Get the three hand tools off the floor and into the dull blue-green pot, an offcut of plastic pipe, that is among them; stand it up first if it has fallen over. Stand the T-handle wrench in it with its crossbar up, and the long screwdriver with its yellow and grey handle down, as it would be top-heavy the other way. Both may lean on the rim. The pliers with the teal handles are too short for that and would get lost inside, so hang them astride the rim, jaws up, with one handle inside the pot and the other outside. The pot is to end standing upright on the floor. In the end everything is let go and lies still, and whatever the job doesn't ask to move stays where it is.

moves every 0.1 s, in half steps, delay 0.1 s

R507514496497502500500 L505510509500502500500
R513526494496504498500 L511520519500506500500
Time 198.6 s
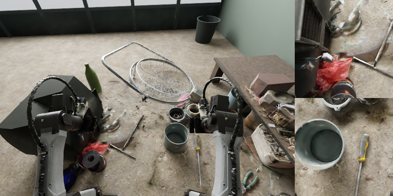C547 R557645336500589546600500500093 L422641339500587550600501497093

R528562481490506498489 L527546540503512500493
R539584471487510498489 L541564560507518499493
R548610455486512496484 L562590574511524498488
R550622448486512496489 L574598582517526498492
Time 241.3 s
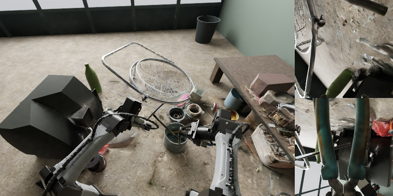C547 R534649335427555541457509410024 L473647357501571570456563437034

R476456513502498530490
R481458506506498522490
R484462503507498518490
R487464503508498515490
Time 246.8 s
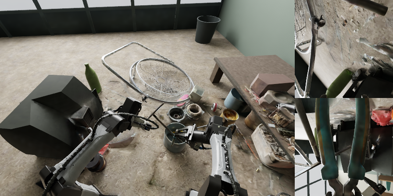C547 R531660337419544539456499410024 L473647357501571570455563437034

R495510497
R495510497507498502490
R495510497506498500490
R495510497
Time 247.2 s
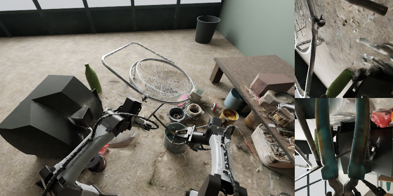C547 R531663337419544539456499410024 L473647357501571570455563437034

R495510497
R495512497
R495512497
R495514497
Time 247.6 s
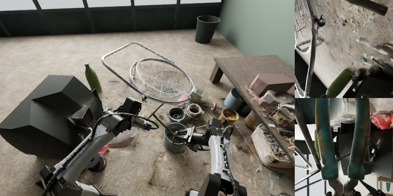C547 R531665337419544540456500410024 L473647357501571570455563437034

R495512497
R495514497
R495514497
R495514497
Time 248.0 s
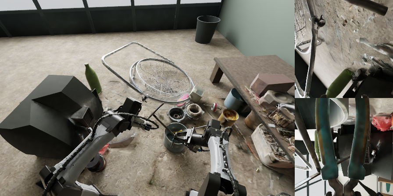C547 R531668337419544540456500410024 L473647357501571570455563437034

R495516497
R495516497
R495516497
R496518498
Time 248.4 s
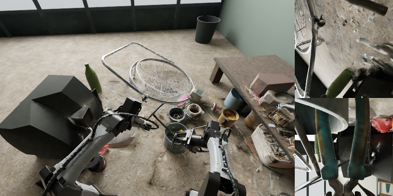C547 R531670337419544540456501410024 L473647357501571570455563437034

R496518498
R496518498
R496520498
R494522500
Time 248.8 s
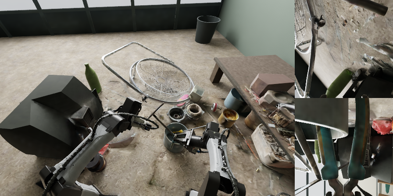C547 R531672337420544540456501410024 L473647357501571570455563437034

R494522500
R494522500
R497522500
R497520500
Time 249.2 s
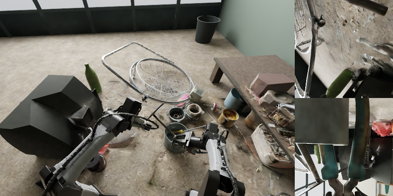C547 R531675337420544540456502410024 L473647357501571570455563437034

R496522498
R496522498
R496522498
R496522498
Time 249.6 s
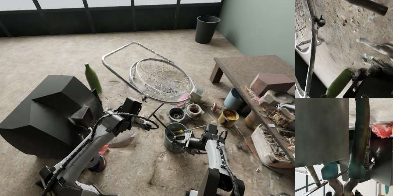C547 R531677337420544540456502410024 L473647357501571570455563437034

R496522498
R496522498
R496522498
R496522498
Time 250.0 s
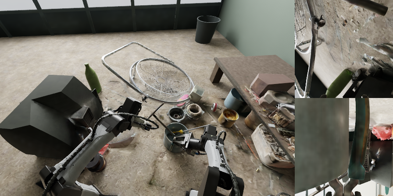C547 R531680337420544540456502410024 L473647357501571570455563437034

R496522498
R496522498
R496524498
R496522498
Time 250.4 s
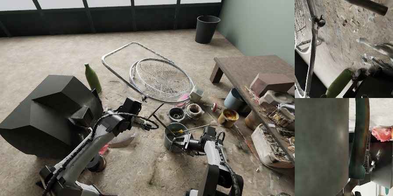C547 R531683337419543540456501410024 L473647357501571570455563437034

R497524500
R500528500
R500530500
R500500500500500500490
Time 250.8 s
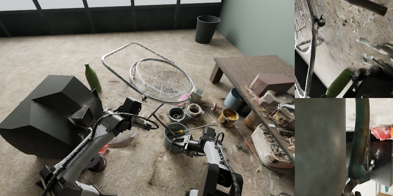C547 R530683337418541540456500410024 L473647357501571570455563437034

R500500500500500500490
R502500499
hold
R502500499499500498523
R502500499499500498523
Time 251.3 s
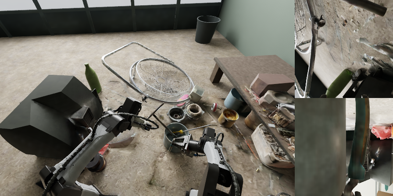C547 R530683337418540540456501410024 L473647357501571570455563437034

R502502499499500498520
hold
R503502500
R503504500
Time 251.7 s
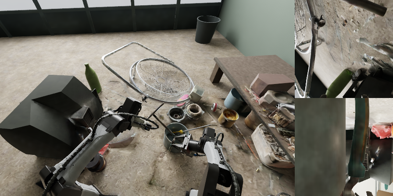C547 R530683337418540540456501410045 L473647357501571570455563437034

R507498496
R512494495
R523484490
R532476485
R543466476
R545460466493498498500
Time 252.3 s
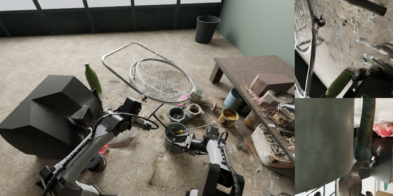C547 R534679337419540542455504411045 L473647357501571570455563437034

R541460459492496499500
R533462455491494502500
R520474456489494502500
R510484460489492502500
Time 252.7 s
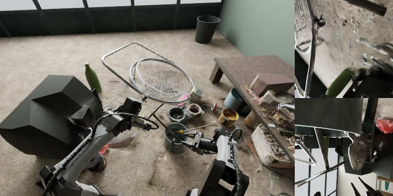C547 R542671335420539545454506412045 L473647357501571570455563437034

R501496467487492501500
R499504474487492501500
R497510479489494499500
R498512483489496499500
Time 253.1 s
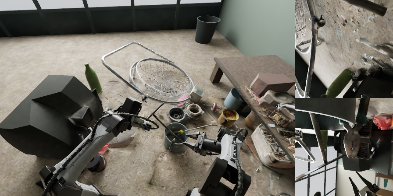C547 R543668333419538544455505411045 L473647357501571570455563437034

R500512484487496498500
R500512484487496498500
R500512484487496498500
R501512486490498498500
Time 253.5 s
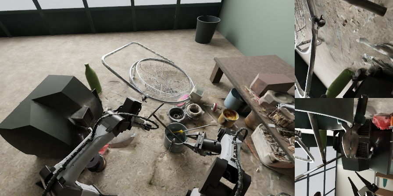C547 R543668332418538543455505411045 L473647357501571570456563437034

R501512486490498498500
R501512486490498498500
R501512486490496498500
R501512486490496498500
R499512487490496498500
R499512487489498499500
R501512486487498498500
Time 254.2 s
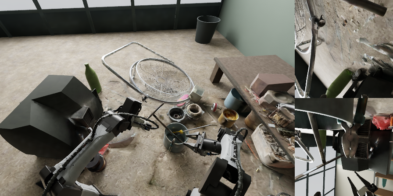C547 R543668332418538543456505411045 L473647357501571570455563437034

R502512487487498498500
R501512486487498498500
R501512486489498499500
R502512487489498499500
R501512486489498499500
R499512487489498499500
R499512487487498498500
R499512487489498499500
R501512486489498499500
R502512487489498499500
R501512486489498499500
R499512487489498499500
R499512487489498499500
R499512487489498499500
R501512486489498499500
R501512486489498499500
R499512487489498499500
R501512489490498498500
R501510489490498498500
R501510489490498498500
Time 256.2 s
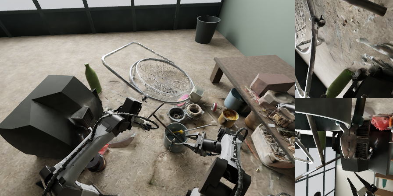C547 R543668332418539542456505410045 L473647357501571570456563437034

done
